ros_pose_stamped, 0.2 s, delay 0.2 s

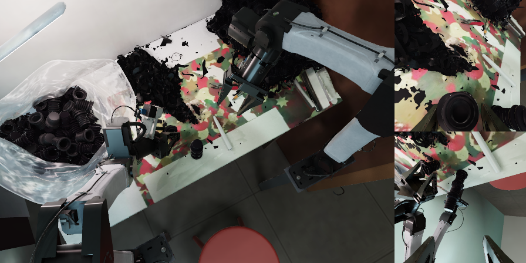R 241 -99 180, -28 65 -71, -69 -65 -32, 59. L 289 62 39, 17 -82 -54, -74 -47 48, 51. Camera 51 91 798, 26 -13 -96, -45 -89 0
right_pose: {position: {x: 0.2410, y: -0.0990, z: 0.1803}, orientation: {x: -0.868, y: 0.315, z: 0.264, w: 0.278}}
right_gripper: {position: 0.0585}
left_pose: {position: {x: 0.2887, y: 0.0617, z: 0.0394}, orientation: {x: 0.816, y: -0.327, z: 0.265, w: 0.397}}
left_gripper: {position: 0.0509}

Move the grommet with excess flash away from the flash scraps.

right_pose: {position: {x: 0.2412, y: -0.0991, z: 0.1802}, orientation: {x: -0.868, y: 0.315, z: 0.264, w: 0.278}}
right_gripper: {position: 0.0584}
left_pose: {position: {x: 0.2916, y: 0.0604, z: 0.0422}, orientation: {x: 0.816, y: -0.325, z: 0.269, w: 0.395}}
left_gripper: {position: 0.0340}
